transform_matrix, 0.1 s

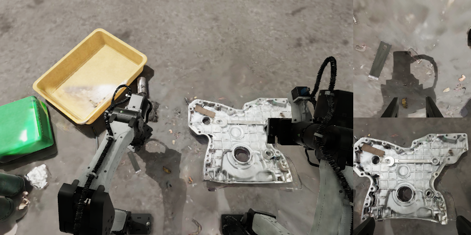R 273 -268 306, 45 2 -89, 1 -100 -2, 94. L 286 174 108, 4 0 -100, 82 -58 3, 32. Camera 63 36 885, 38 0 -92, 1 -100 0
right matrix: 0.891 0.005 0.454 0.273 -0.006 -1.000 0.023 -0.268 0.454 -0.023 -0.891 0.306; gripper: 0.094
left matrix: 0.577 0.816 0.035 0.286 0.816 -0.578 0.002 0.174 0.022 0.028 -0.999 0.108; gripper: 0.032

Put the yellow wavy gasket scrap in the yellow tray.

left matrix: 0.534 0.845 0.025 0.251 0.845 -0.535 0.014 0.148 0.025 0.014 -1.000 0.107
